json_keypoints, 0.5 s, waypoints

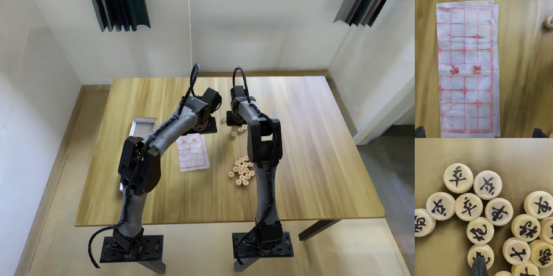R 541 -185 24, 34 -2 -94, -2 -100 2, 0. L 410 -6 156, 39 4 -92, 10 -99 0, 92. Camera -157 -13 932, 56 -3 -83, -3 -100 2
{"right": {"points": [499.2, -182.6, 136.7, 540.8, -175.4, 23.9, 540.4, -195.4, 24.2]}, "left": {"points": [363.2, -11.1, 266.4, 415.3, -61.5, 155.6, 403.7, 50.0, 156.1]}}

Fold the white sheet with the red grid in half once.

{"right": {"points": [492.2, -164.6, 132.7, 530.5, -154.0, 19.0, 530.5, -174.3, 18.9]}, "left": {"points": [363.1, -11.0, 266.5, 415.3, -62.0, 155.7, 403.6, 50.5, 156.2]}}
